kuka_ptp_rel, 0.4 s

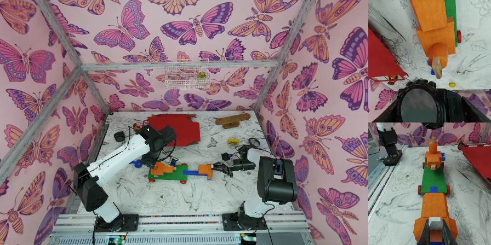R joints -9 94 45 -57 -71 -107, 230 -175 125, 5 95 -31, 100 -6 0, 15. L joints -45 97 92 -87 -20 65, 252 138 204, 23 26 -94, -93 35 -13, 73. Camera -107 -27 906, 63 0 -77, -1 -100 -1

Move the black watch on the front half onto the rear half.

R: PTP_REL {A1 0.00, A2 0.00, A3 0.00, A4 0.03, A5 0.08, A6 0.00}
R: GRIP(14.3)
L: PTP_REL {A1 0.66, A2 -0.39, A3 0.79, A4 -0.22, A5 0.92, A6 0.71}
L: GRIP(32.9)
